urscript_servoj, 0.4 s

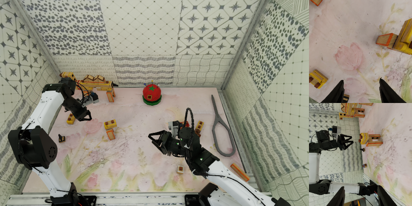R joints 37 50 31 2 -25 78, 219 -60 216, 44 85 -29, -8 -29 -95, 50. L joints 4 106 101 -76 13 52, 387 293 162, 16 -22 -96, -76 -65 2, 54. Camera -107 -68 869, 63 0 -77, -1 -100 0
servoj([0.6399, 0.8813, 0.5436, 0.0281, -0.4369, 1.3580]) # right
rq_move(117) # right
servoj([0.0642, 1.8508, 1.7706, -1.3190, 0.2290, 0.9056]) # left
rq_move(103) # left

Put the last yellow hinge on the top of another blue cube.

rq_move(116) # right
servoj([0.1638, 1.9253, 1.8439, -1.3067, 0.1837, 0.7643]) # left
rq_move(90) # left
